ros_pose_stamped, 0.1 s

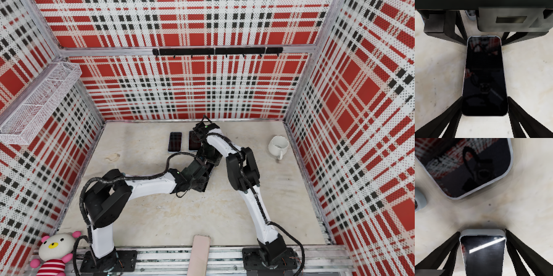R 434 -80 16, 1 0 -100, -41 -91 0, 74. L 326 -32 37, 51 -24 -82, -42 -91 1, 71. Camera -119 -69 881, 64 -1 -77, -1 -100 0
right_pose: {position: {x: 0.4344, y: -0.0798, z: 0.0163}, orientation: {x: -0.978, y: 0.209, z: -0.005, w: 0.000}}
right_gripper: {position: 0.0742}
left_pose: {position: {x: 0.3257, y: -0.0317, z: 0.0375}, orientation: {x: 0.933, y: -0.202, z: 0.291, w: 0.067}}
left_gripper: {position: 0.0711}

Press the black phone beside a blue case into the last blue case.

right_pose: {position: {x: 0.4331, y: -0.0785, z: 0.0164}, orientation: {x: -0.978, y: 0.208, z: -0.001, w: 0.005}}
right_gripper: {position: 0.0697}
left_pose: {position: {x: 0.3242, y: -0.0300, z: 0.0293}, orientation: {x: 0.929, y: -0.203, z: 0.302, w: 0.064}}
left_gripper: {position: 0.0600}
